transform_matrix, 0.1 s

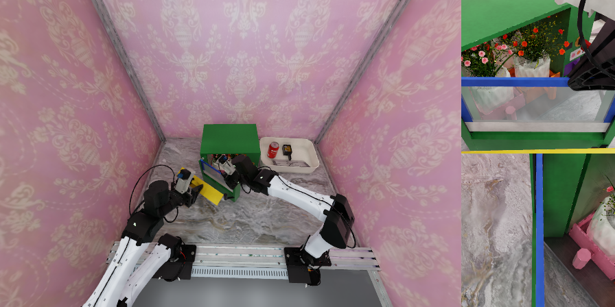R 298 80 228, 45 64 -63, 81 -58 -1, 4. L 217 191 290, 77 -52 -38, -56 -83 1, 50. Camera -100 40 889, 63 2 -78, 2 -100 0
right matrix: 0.368 0.814 0.449 0.298 0.508 -0.581 0.636 0.080 0.779 -0.006 -0.628 0.228; gripper: 0.004
left matrix: 0.316 -0.561 0.765 0.217 -0.207 -0.828 -0.521 0.191 0.926 0.006 -0.378 0.290; gripper: 0.050

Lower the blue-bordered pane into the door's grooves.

right matrix: 0.371 0.812 0.451 0.299 0.502 -0.584 0.637 0.079 0.781 -0.010 -0.625 0.225; gripper: 0.000
left matrix: 0.316 -0.561 0.765 0.217 -0.207 -0.828 -0.522 0.191 0.926 0.006 -0.377 0.291; gripper: 0.038
